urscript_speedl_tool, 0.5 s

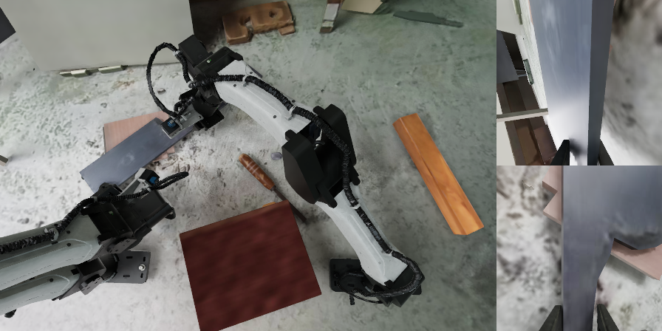R -162 568 275, -53 84 -12, -64 -30 71, 28. L -358 561 96, -62 51 60, 31 86 -41, 20. Camera 597, -1 96 27, 100 1 0

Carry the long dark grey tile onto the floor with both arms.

speedl(in_tool([0.013, -0.010, -0.034, 0.00, -0.04, 0.10]), a=5) # right
rq_move(255) # right
speedl(in_tool([-0.001, -0.035, -0.021, 0.01, 0.07, 0.04]), a=5) # left
rq_move(224) # left
